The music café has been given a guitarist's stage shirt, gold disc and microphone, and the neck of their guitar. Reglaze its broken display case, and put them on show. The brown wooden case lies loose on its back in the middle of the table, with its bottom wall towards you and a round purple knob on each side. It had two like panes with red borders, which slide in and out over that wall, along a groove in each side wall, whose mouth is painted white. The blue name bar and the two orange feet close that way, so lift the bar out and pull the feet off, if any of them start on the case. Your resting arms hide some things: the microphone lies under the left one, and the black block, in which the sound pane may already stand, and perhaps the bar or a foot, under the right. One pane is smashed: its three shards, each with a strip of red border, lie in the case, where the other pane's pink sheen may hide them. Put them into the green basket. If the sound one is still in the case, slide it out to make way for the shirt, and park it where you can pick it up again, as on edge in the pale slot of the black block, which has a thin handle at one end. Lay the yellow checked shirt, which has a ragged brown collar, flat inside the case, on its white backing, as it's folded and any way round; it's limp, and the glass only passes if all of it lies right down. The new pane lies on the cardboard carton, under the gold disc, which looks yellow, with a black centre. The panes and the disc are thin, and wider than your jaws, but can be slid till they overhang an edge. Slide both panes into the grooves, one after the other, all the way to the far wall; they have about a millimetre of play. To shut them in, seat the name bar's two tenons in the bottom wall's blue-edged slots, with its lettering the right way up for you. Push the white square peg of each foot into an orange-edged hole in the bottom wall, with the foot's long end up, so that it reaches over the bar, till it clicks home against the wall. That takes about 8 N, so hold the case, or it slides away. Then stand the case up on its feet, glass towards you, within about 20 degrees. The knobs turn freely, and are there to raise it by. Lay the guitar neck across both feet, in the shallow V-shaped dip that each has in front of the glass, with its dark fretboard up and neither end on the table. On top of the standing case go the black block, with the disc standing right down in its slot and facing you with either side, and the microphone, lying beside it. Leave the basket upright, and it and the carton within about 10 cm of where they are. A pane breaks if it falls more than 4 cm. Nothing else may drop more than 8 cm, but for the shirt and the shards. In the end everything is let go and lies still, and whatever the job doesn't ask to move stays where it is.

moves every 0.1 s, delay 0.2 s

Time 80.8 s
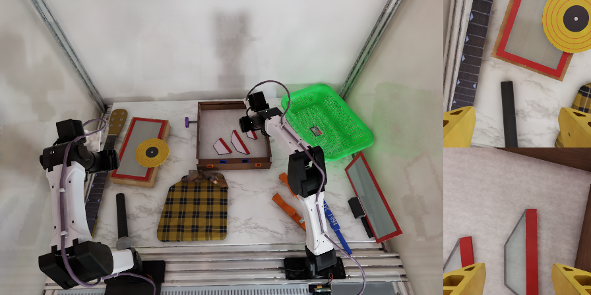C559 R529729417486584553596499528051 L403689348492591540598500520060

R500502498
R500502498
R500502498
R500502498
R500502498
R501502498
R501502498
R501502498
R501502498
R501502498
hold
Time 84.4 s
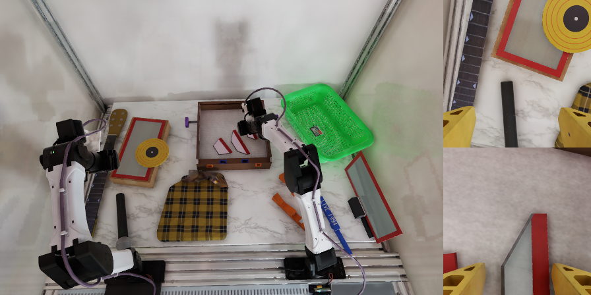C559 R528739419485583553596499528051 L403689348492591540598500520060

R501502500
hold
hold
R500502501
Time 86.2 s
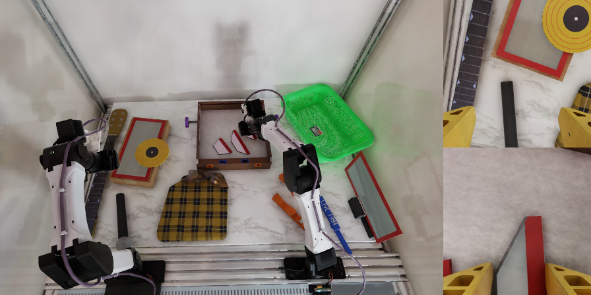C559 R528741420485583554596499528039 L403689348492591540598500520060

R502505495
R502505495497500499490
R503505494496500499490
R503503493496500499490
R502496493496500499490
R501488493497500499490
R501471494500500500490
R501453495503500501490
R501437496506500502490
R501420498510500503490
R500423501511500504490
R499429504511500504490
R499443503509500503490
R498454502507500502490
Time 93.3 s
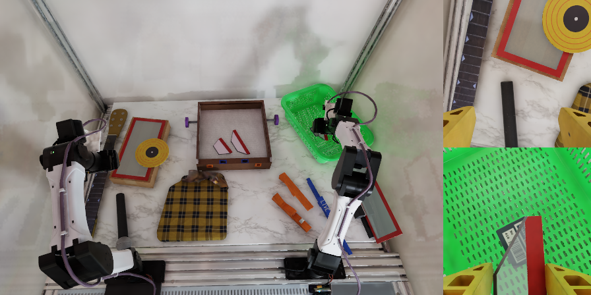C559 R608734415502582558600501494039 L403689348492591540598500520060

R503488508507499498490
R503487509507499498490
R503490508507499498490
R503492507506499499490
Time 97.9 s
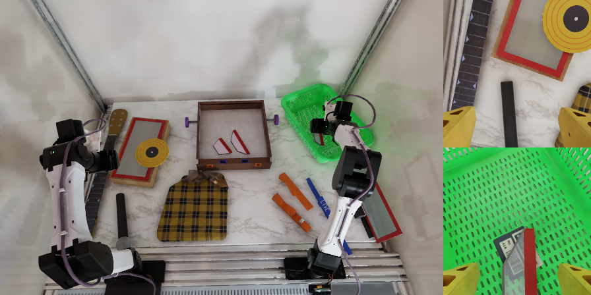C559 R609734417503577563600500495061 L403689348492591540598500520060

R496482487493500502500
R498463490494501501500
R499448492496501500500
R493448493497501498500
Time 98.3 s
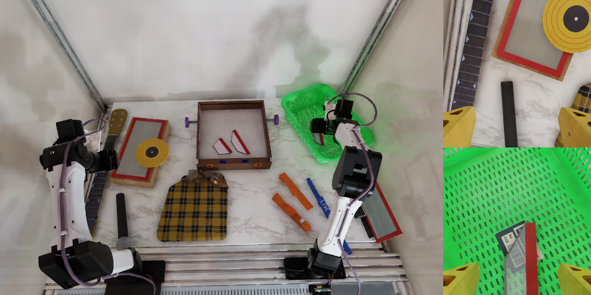C559 R608730415502580560600501495061 L403689348492591540598500520060

R486458492496501497500
R473483488493500497500
R459501488491499497500
R457512488490499497500
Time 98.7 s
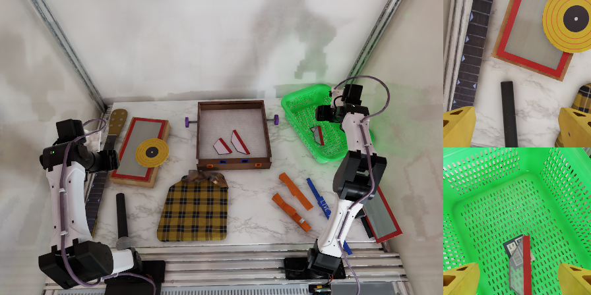C559 R607712417503577563600500496061 L403689348492591540598500520060

R458515487490499497500
R462516484490500496500
R463517482490500496500
R474516483491501497500
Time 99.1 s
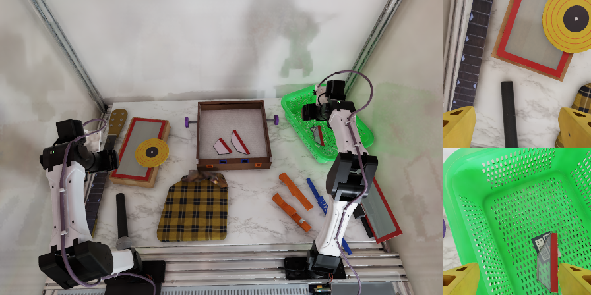C559 R592711416501580559600497502061 L403689348492591540598500520060

R473519483491500497500
R471521482490499497500
R465522480490498496500
R471520482491499497500
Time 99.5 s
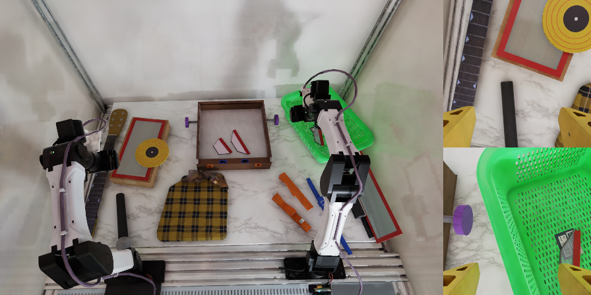C559 R580712414501583556600494508061 L403689348492591540598500520060

R469520482490498497500
R470520482490498497500
R465521482490496497500
R473519485491498498500
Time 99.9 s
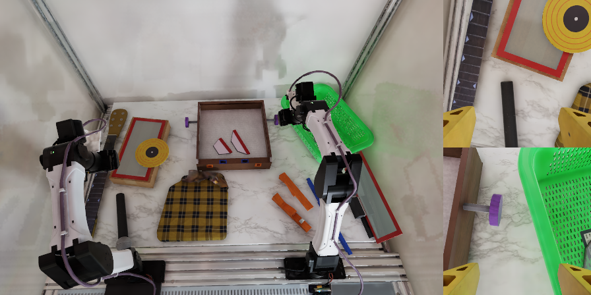C559 R568714411498586552599493515061 L403689348492591540598500520060

R470520487492497498500
R469521489491497499500
R463523490491495499500
R469524492492496499500
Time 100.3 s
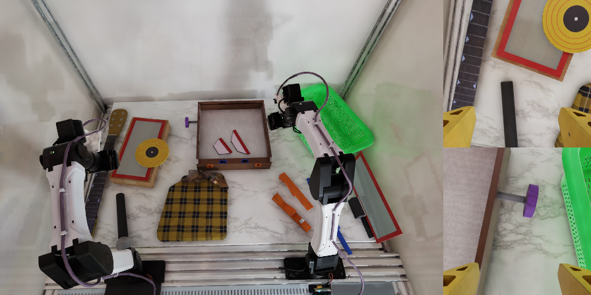C559 R557715407495588548597494522061 L403689348492591540598500520060

R467534491490496499500
R467542490488496499500
R462544491487495499500
R469540492489496499500
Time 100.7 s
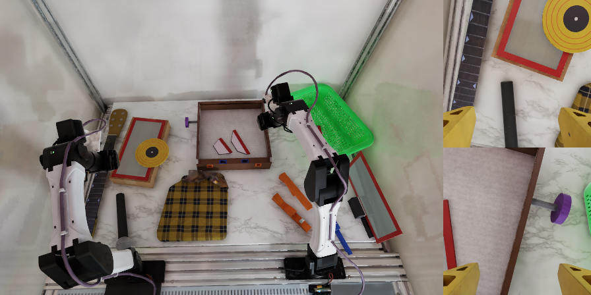C559 R547713406491587548596494528061 L403689348492591540598500520060

R467538491490497499500
R466538490490497500500
R463538491491496500500
R468539491491497500500
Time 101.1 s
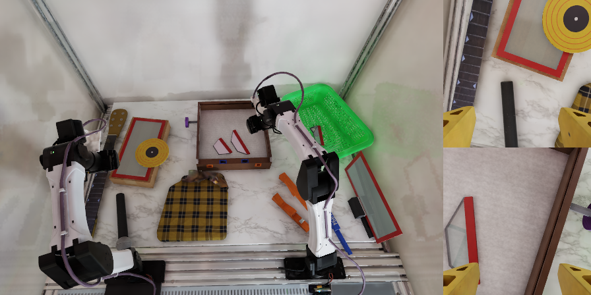C559 R536716405488589545594495535061 L403689348492591540598500520060

R472539490491498499500
R478537491491499499500
R480535492492499499500
R482535491492499499500
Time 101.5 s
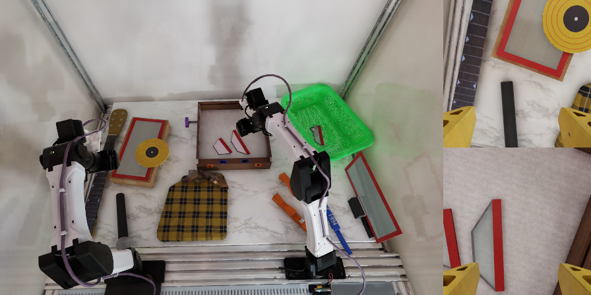C559 R526718404485589543592497540061 L403689348492591540598500520060

R484535491492500499500
R486535493492500498500
R487535494492500498500
R488535494492500498500
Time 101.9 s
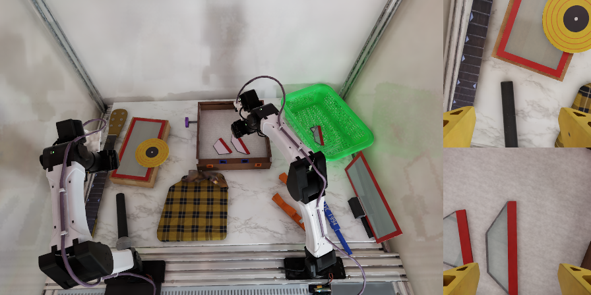C559 R521719403483589542591498542061 L403689348492591540598500520060

R490535492492500498500
R490535492492500498500
R492534493492501498500
R494534493492501498500
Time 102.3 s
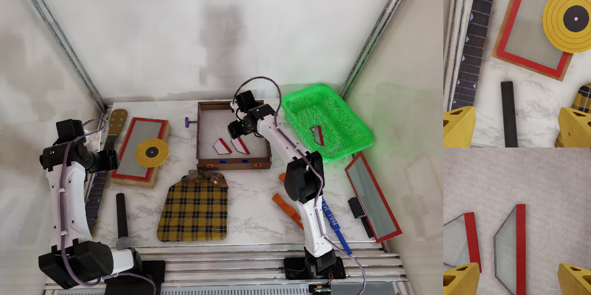C559 R518720402482589542590498543061 L403689348492591540598500520060

R496534494492501498500
R498533494492501498500
R498533494493501498500
R498533495493501498500
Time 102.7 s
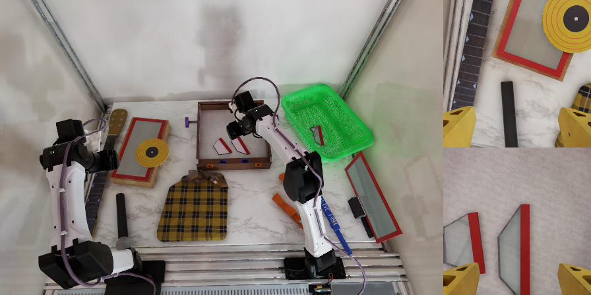C559 R517720402482589542590498543061 L403689348492591540598500520060

R498530495493501498500
R498523495495501498500
R499512496497500499500
R500502497
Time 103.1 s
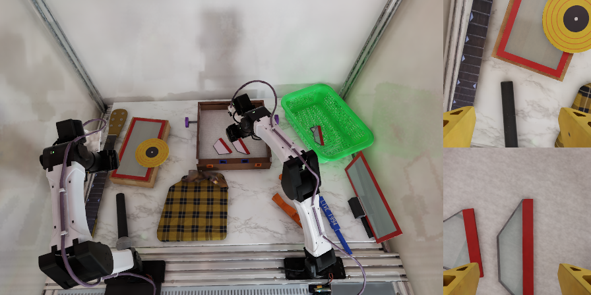C559 R516727402483591538591499542061 L403689348492591540598500520060

R502499498
R502499498
R502499498
R502499498
R502498499
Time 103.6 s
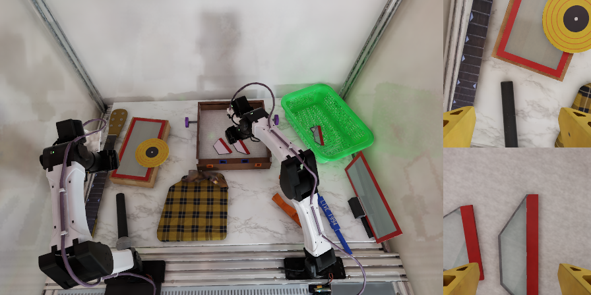C559 R516729401484592536591499542061 L403689348492591540598500520060

R501496500
R501494501
R500494501
R500494501
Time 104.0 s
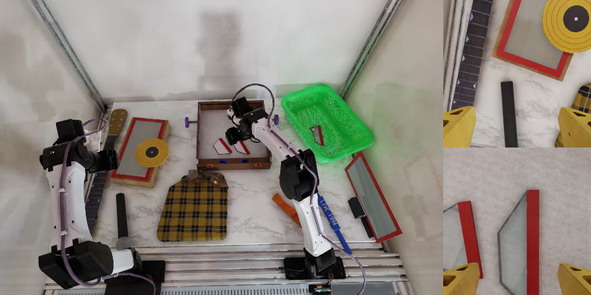C559 R516730400484592535591499542061 L403689348492591540598500520060

R500494501
R500495501
R500495501
R500495501
R500495501
R500495501
R498504505
R497512508502500501500
R495518511503500501500
R494522512503500502500
R495526510
R497528507501500500500
R498528505
R498527505
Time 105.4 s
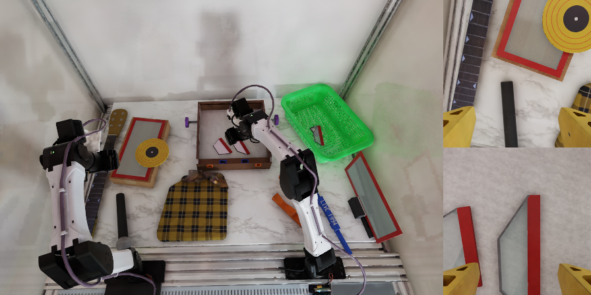C559 R516732401483592537590499543061 L403689348492591540598500520060

R499527505499500499500
R499526505
R499526505
R499526505
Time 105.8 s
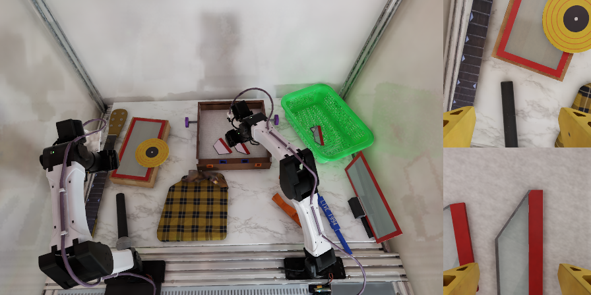C559 R516735401484592536590499543061 L403689348492591540598500520060

R499526504
R499525504
R499524504
R499524504
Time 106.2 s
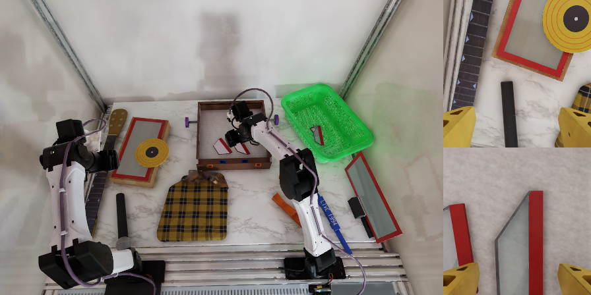C559 R516735401483592537590499543061 L403689348492591540598500520060

R499524504
R499523503
R500520501
R500511500
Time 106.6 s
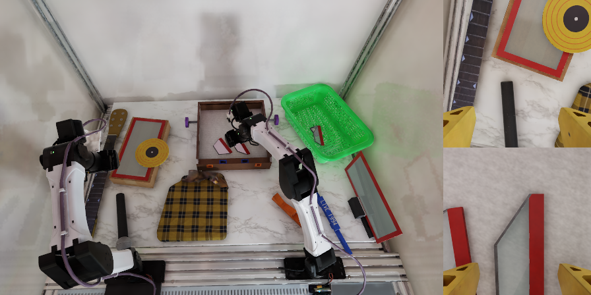C559 R515737402483591537590499543061 L403689348492591540598500520060

hold
R500498501
hold
hold
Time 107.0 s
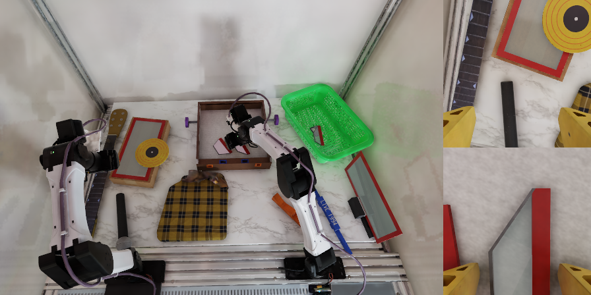C559 R515741402484592536590499543061 L403689348492591540598500520060

hold
R500501501
R500503501
R500503501
R501504500
R501504500500500500496
R501503499
R501503499
R500503498
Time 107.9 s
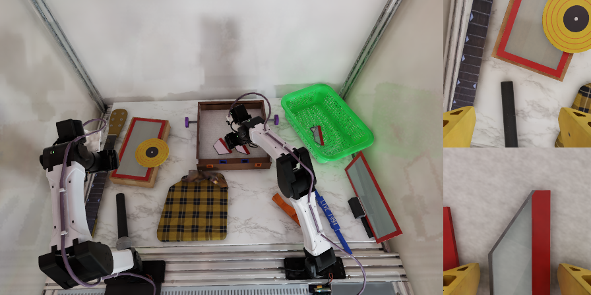C559 R515741403484592536591499543058 L403689348492591540598500520060

R500503498
R500503497
R501503498499500500477
R501503498499500500477
R502503496498500499488
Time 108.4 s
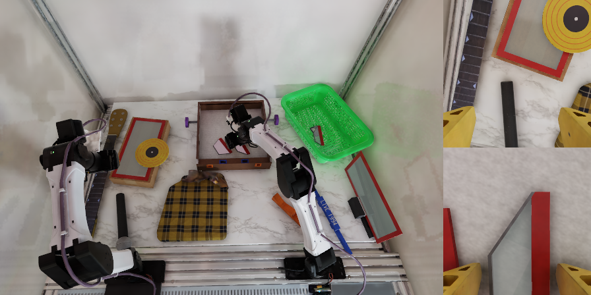C559 R515741403483591537591499543052 L403689348492591540598500520060

R501503496498500499490
R501503496498500499490
R501503496498500499490
R502503496
R502504496
R503503495497500499490
R503502493497500498490
R503495493497500498490
R503488493497500498490
R503470495500500500490
R502452497504500502490
R501436499507500504490
R499419501511500505490
